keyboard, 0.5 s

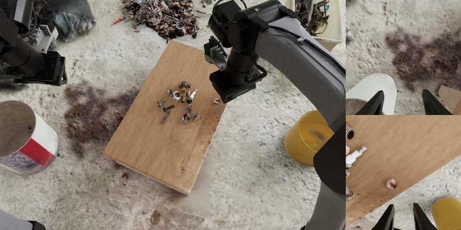R 136 564 344, -1 100 3, 88 -1 48, 28. L -296 522 369, 2 96 27, 100 1 -9, 56. Camera 723, -1 89 46, 100 1 0

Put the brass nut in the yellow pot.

R> r1 L> x1
